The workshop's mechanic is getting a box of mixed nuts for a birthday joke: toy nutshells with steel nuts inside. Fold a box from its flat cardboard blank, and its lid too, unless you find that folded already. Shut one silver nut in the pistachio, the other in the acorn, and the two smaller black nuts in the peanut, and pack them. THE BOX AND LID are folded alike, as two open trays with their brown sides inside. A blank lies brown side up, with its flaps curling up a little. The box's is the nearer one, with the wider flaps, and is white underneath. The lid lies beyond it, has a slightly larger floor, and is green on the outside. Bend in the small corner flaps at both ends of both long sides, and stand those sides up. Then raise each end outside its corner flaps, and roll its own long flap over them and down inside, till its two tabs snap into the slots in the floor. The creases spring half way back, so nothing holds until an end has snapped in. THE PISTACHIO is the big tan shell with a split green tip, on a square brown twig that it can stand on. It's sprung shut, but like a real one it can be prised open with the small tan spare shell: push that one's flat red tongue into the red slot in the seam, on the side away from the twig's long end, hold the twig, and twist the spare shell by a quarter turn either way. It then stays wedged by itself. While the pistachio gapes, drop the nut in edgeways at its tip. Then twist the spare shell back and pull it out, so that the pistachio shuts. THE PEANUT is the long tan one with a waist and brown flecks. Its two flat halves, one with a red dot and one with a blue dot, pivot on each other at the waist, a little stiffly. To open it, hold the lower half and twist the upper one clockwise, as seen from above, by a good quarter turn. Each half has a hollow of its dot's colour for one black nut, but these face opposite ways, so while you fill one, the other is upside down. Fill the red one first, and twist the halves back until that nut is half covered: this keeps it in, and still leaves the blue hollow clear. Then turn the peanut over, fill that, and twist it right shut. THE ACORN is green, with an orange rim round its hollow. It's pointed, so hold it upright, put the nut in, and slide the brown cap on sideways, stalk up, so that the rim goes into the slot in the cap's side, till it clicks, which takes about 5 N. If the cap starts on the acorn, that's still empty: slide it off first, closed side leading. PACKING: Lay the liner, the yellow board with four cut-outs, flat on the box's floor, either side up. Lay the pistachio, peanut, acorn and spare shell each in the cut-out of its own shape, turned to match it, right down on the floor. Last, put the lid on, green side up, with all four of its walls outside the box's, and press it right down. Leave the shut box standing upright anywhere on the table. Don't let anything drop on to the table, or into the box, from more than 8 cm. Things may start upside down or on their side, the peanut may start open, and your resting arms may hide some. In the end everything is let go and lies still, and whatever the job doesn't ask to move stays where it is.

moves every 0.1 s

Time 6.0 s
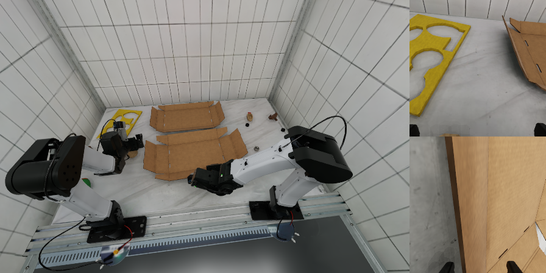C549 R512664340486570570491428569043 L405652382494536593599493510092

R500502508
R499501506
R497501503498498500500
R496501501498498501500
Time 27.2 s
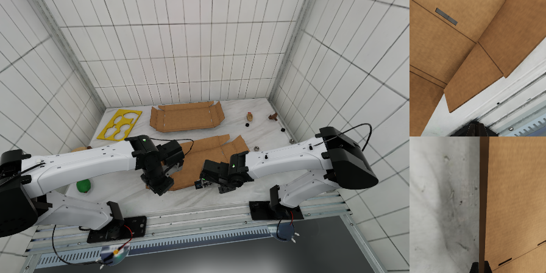C549 R519662331485588545477453585002 L457652313499600498576499435000

L506500502502496498500
L507500503502497498500
L507500504501498499500
L507500504
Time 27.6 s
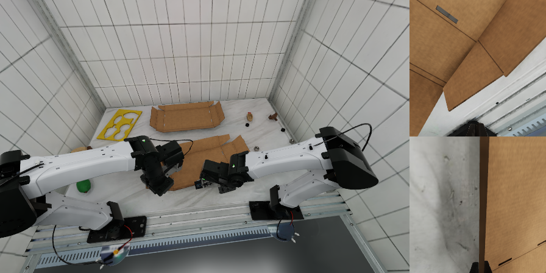C549 R519662331485588545477453585002 L457652312499600498577500436000

L507500504
L507500504
L507500504
L507500504
L507500504
L507500504
L507500504
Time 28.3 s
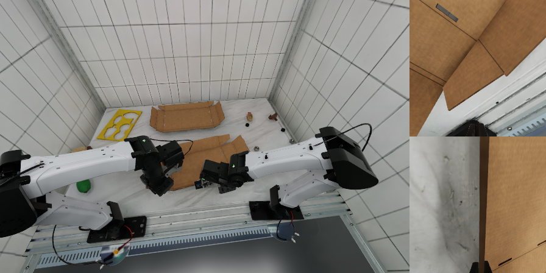C549 R519662331485588545477453585002 L457652312499600498577500436000

L508507498502495498500
L508514492502492498500
L506525493502493498500
L502533496501494499500
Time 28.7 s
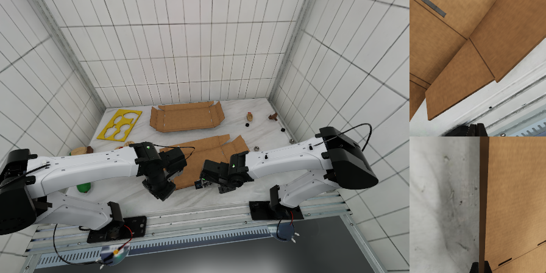C549 R519662331485588545477453585002 L458657309499600498579500439000

L503536502502496498500
L506538504502498497500
L505526512502499497500
L504513521502500496500
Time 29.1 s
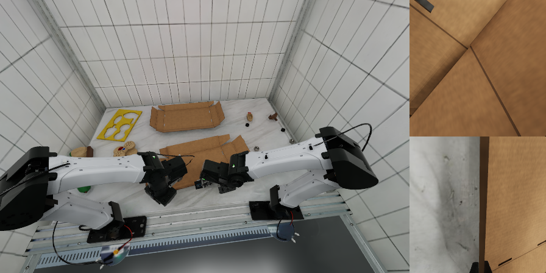C549 R519662331485588545477453585002 L457667309498600497581500442000

L504502528503500496500
L501498531503501497500
L503496531503503498500
L504496531503504498500
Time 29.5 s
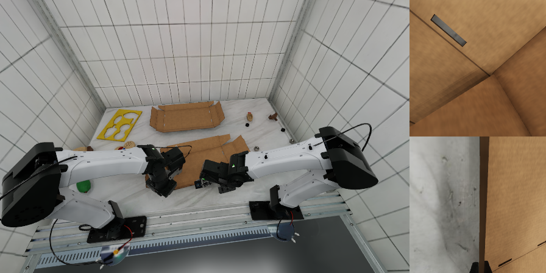C549 R519662331485588545478453585002 L456667317500600497583499444000

L505497530502505498500
L506497530502504498500
L507497529503504498500
L508497528503504498500
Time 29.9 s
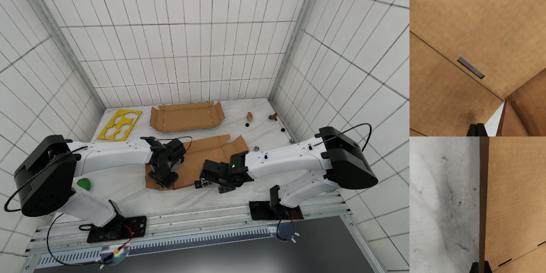C549 R519662331485588545478453585002 L457666325500600497583498444000

L506483521502504499500
L505468515502503499500
L501457508502504500500
L496454502500504501500
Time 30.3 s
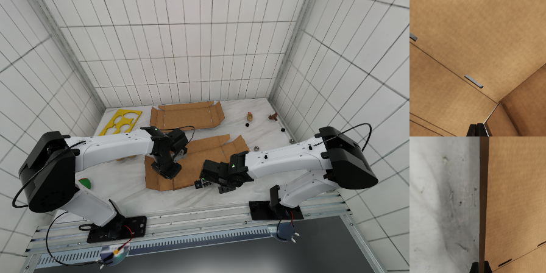C549 R519662331485588545477453585002 L461657330503600500582498442000

L487463502501511500500
L481472504502517498500
L476481505502523497500
L478483507503527496500
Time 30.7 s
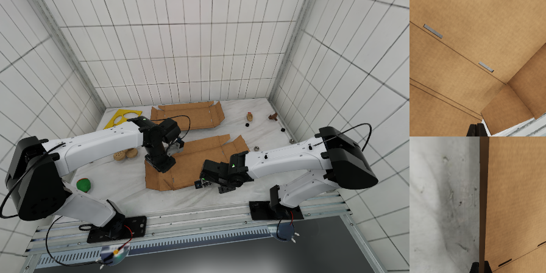C549 R519662331485588545477453585002 L456649333505600502574498433000

L481484507504529494500
L484484508504530493500
L485484508505531493500
L486484508505532493500
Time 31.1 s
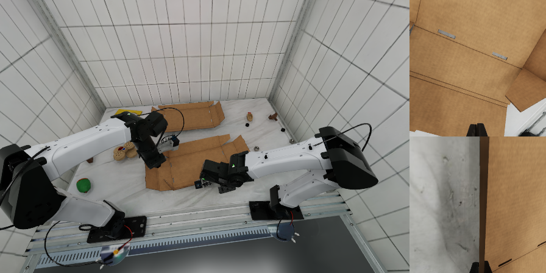C549 R519662331485588545477453585002 L451645337510599503557497418000

L487482509506532492500
L488480510506532491500
L490481509506530491500
L492483507505528492500
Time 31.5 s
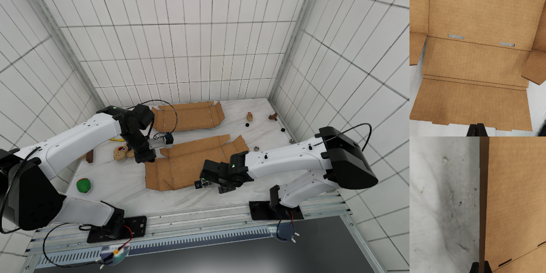C549 R519662331485588545477453585002 L446641341517598504535497406000

L496487504504524493500
L498489502503520494500
L501493500502514495500
L502495499501509496500
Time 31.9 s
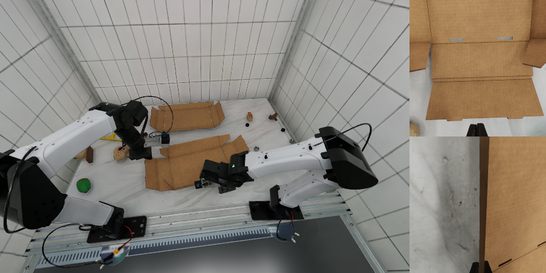C549 R519662331485588545477453585002 L445639342521598503520499402000

L503497499501506497500
L502497499501504497500
L502497500501503497500
L502497500501502497500
